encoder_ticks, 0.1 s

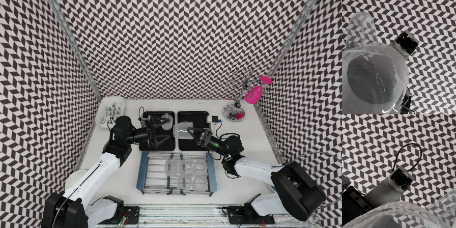R joints 31 82 29 66 -31 69, 291 -28 272, 45 87 19, 49 -6 -87, 74. L joints -18 67 44 15 54 -97, 280 75 301, 30 -95 -7, 25 0 97, 91. Camera -112 52 887, 63 0 -78, 0 -100 0
2402,2981,2381,2802,1694,2838,74,1840,2805,2554,2220,2658,943,91

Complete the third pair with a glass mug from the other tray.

2409,2963,2384,2851,1697,2845,31,1796,2823,2563,2242,2605,932,91
